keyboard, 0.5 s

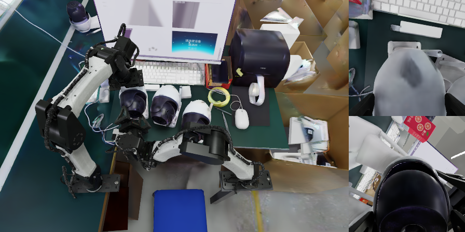R -164 748 413, -15 4 99, -58 -81 -6, 93. L -177 702 518, 6 96 28, 99 -10 12, 87. Camera 887, 1 88 47, 100 -1 0

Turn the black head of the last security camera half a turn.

R> w1 L> a1 x1
